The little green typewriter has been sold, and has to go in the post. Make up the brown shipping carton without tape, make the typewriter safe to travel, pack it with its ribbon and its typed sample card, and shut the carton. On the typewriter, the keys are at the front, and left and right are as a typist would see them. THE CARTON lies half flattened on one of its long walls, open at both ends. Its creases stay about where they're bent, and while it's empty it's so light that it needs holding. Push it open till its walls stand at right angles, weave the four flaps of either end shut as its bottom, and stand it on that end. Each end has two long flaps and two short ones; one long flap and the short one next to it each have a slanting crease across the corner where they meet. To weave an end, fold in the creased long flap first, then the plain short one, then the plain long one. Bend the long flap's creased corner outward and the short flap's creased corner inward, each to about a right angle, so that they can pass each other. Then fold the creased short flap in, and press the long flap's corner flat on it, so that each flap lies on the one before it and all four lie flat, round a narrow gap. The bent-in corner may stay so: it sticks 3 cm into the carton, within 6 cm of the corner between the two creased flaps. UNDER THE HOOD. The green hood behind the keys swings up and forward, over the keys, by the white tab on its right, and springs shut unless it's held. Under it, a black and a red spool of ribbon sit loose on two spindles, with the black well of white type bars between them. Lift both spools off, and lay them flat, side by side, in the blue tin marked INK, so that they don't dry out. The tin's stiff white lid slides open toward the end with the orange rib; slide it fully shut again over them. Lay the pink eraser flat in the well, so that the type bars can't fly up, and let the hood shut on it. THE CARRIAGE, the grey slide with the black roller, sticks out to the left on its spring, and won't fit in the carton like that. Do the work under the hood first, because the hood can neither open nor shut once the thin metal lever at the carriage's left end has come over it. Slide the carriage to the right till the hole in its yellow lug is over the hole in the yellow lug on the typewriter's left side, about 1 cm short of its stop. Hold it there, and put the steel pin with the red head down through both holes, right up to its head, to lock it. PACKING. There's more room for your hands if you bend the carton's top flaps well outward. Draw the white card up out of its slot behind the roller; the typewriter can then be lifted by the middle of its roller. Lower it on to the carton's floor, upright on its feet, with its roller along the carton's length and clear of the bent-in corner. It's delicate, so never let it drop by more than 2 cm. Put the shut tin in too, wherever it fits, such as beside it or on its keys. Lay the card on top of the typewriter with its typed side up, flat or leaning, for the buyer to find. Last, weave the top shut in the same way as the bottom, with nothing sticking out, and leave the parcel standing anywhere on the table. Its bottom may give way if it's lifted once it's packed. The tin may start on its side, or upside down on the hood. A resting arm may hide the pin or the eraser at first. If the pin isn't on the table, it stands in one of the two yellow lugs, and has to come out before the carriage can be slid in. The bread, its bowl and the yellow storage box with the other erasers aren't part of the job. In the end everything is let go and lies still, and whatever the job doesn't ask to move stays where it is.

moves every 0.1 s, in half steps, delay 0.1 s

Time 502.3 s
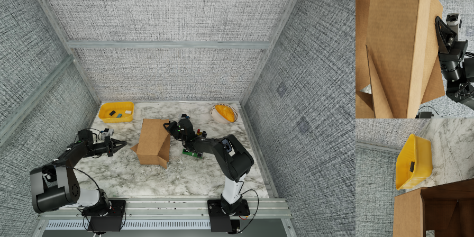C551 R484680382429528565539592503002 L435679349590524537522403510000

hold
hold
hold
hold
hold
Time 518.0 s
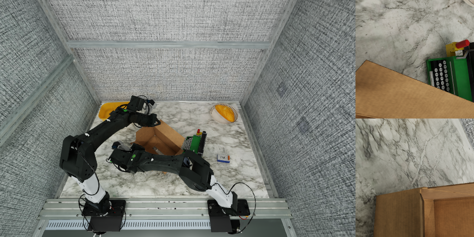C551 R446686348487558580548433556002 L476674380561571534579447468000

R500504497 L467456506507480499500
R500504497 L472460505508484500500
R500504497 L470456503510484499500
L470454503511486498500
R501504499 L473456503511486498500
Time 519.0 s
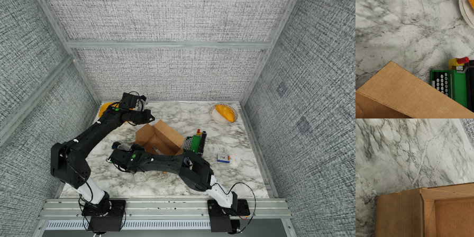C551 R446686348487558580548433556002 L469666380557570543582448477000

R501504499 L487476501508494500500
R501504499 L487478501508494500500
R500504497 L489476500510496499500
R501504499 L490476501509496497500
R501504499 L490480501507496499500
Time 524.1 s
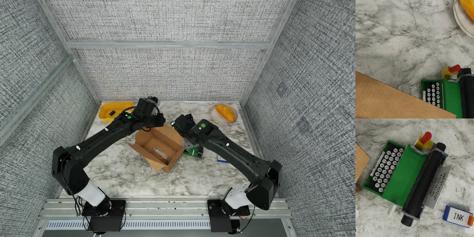C551 R530661347517585550594471517037 L488661373545568558589462475011

R552480517504504513500 L540500487520484509500
R552480517505504511500 L543506487520484509505
R557480520505504511500 L547510486518486510505
R570482525505508511500 L560508479521486511500
R556480521507506510500 L551502482518488508500
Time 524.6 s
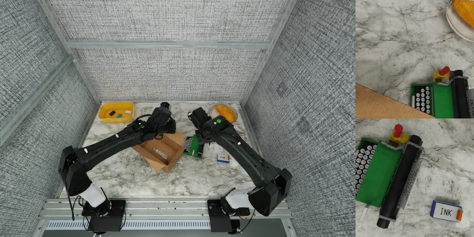C551 R544662350517588544597477508037 L500662366539564566592471473016

R552482523508504509500 L550500483520488506505
R554486528507504510500 L547500486521488505505
R567490533507508510500 L556508480521488508500
R556488530507506507500 L547510483517490506500
R553488533508504506500 L547516480517490506505
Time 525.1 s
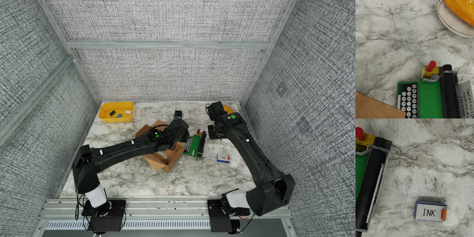C551 R558663354518590540598481498037 L514667359535560571594480471020

R557488537510504505500 L544518480518488508505
R572486545511508506500 L552522476520486509500
R557482540513504505500 L542518480517488506500
R555484538511506503500 L539524480515490508500
R560486537513508502500 L536526483517488509500
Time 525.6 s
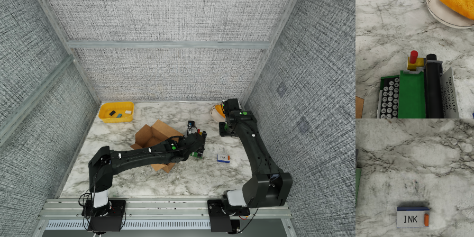C551 R570666358518592535598484491037 L525673352531557576595488471024

R574488538511514500500 L546530482518488508500
R567486533513512499500 L536528485515490508500
R536482527511504498500 L532536481513492507500
R511478523513496496500 L527530488513494507500
R501478518513494496500 L527526491513494505500
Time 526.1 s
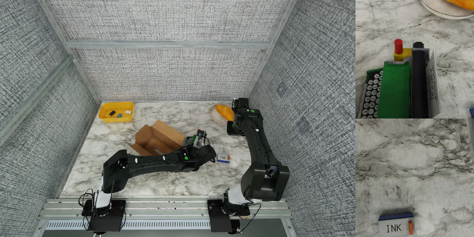C551 R581670360519593530597485483037 L533681348527554580596494472024

R502480517513494496500 L524526491510494505500
R502480514511496498500 L514518492510494505500
R502480514511496498500 L510514502508494503500
R501480513511496498500 L503512509506494503500
R502480514511496498500 L502512514506496503500
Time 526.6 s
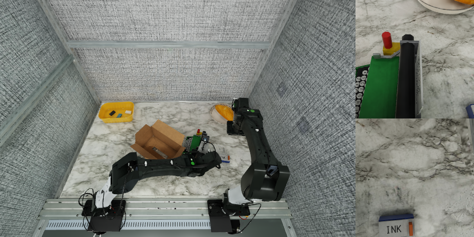C551 R580670360519593531598485484037 L538686346526552581596497472024

R504480513511498498500 L502516514504496504500
R502482511510498496500 L501516513504496504500
R503482509509500497500 L502518511504496504500
R501484504506500497500 L501518513504498504500
R501486501 L500512511504498504500
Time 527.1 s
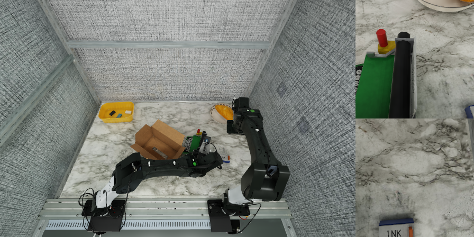C551 R581669362519592534598485485037 L540689347525552581596497472024

R503488500 L497508511504498504500
R503488500 L495504510504498504500
R501492501 L495504510504498504500
R501494501 L494504508504498504500
L493504510503496506500
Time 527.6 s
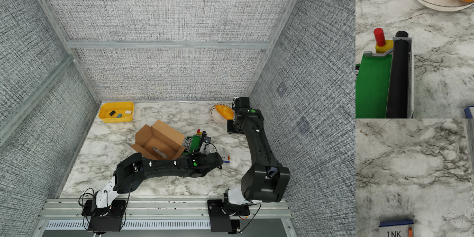C551 R581668362520591536598485485037 L540689347526552581596497471024

L493504510503496506500
L493504507503496506500
L491504503
L494502500
L496502498
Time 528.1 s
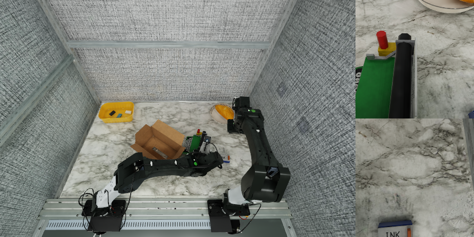C551 R581667362520591536598484484037 L540690348524551583596499473024

hold
hold
hold
hold
hold
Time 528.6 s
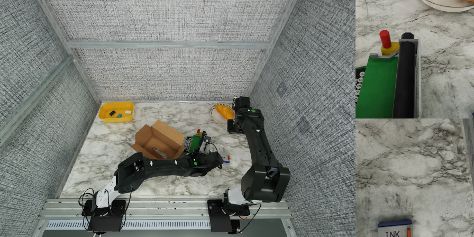C551 R581667362520591535598484484037 L539690348523552583596501473024

L510504510500504497500
L518508522500506497500
L519518537500502497500
L518526549
L515520536
L514510517499504496500
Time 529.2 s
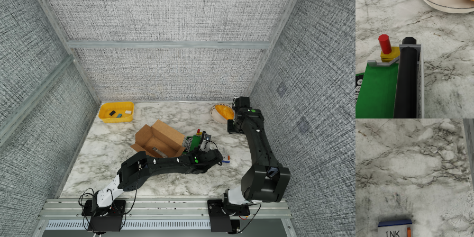C551 R581667362520591535598484484037 L540694355520551584597503475024

L516498502499504493500
L517492498499506493500
L514494498499504493500
L513496496497504494495
L511498498497504494495
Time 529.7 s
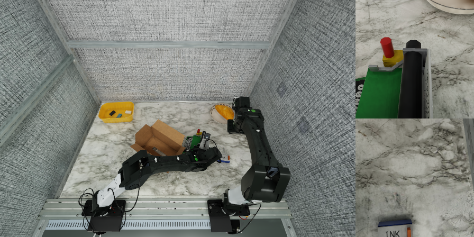C551 R581667362520591535598484484037 L540694356521551584597502475023

L509498497499504496495
L506500497499502496495
L501502499499502499495
L499502499500500500495
L497502500499500501495
